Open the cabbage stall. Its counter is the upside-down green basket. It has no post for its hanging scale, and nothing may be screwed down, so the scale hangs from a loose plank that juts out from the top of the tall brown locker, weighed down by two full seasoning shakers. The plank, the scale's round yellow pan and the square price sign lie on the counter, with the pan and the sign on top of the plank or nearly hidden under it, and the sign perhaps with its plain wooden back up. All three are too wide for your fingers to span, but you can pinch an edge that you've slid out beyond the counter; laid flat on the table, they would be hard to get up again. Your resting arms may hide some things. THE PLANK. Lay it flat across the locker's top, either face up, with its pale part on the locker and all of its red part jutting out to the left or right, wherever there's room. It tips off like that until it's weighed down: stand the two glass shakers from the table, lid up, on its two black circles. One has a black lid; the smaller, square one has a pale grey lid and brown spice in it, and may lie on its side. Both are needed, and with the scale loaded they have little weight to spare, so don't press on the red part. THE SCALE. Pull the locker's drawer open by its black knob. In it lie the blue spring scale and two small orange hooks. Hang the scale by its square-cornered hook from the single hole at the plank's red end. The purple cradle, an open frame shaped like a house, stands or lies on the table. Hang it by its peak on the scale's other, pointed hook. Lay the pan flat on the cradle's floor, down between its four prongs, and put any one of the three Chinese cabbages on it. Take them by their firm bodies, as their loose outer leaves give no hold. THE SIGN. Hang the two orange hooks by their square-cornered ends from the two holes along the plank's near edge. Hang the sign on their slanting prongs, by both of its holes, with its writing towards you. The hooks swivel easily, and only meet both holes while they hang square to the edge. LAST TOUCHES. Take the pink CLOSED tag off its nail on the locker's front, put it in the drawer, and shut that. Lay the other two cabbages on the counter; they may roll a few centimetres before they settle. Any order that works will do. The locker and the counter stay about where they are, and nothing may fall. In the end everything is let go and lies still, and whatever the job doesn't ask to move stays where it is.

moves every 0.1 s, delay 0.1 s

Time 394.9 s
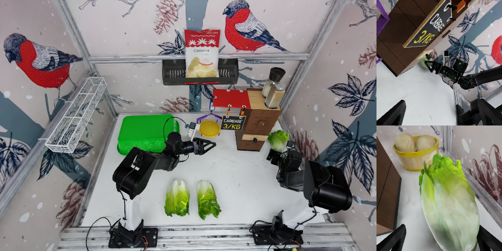C549 R623707381527542586594506467092 L525674370598503520515423438091

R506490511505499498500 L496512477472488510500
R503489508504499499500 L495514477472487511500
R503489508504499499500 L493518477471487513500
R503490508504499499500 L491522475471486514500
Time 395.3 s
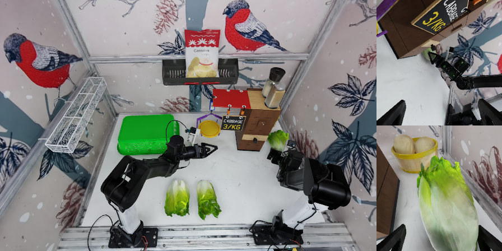C549 R623707381527542587594506467092 L525675363595516527527413458091

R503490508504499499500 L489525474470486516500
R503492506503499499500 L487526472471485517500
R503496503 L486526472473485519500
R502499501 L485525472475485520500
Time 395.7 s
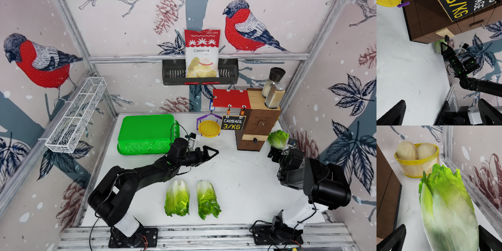C549 R624705383527539588595506469092 L524679356588536531542411483091

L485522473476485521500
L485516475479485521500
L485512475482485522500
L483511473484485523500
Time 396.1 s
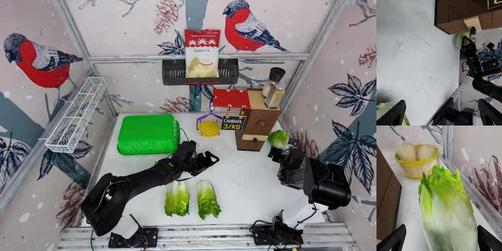C549 R624705384527538588595506469092 L523684348576558531559420505091

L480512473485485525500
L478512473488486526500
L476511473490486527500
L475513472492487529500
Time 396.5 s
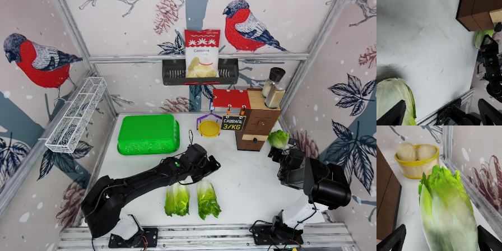C549 R624705384527538588595506469092 L522685341559575530573435518091

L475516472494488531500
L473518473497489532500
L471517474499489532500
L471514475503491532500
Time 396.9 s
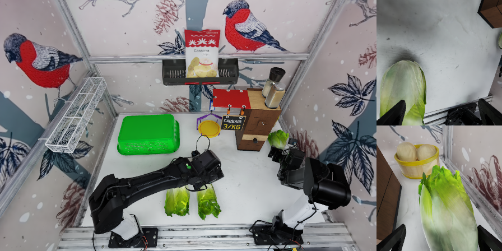C549 R624705384527538588595506469092 L522687332537588530586455524091

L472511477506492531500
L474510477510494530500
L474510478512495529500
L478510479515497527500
